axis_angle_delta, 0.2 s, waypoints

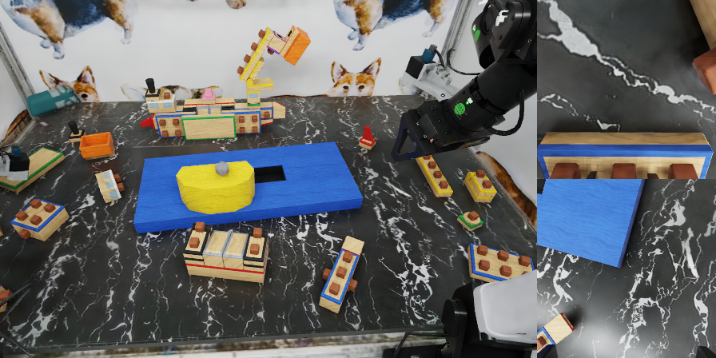R 262 -295 177, 36 28 -89, 37 -92 -14, 79. L 304 474 33, -2 0 -100, -81 -58 1, 27. Camera -158 -35 505, 74 -4 -67, -6 -100 0

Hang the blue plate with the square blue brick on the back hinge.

right gripper: 8.0
left gripper: 0.0
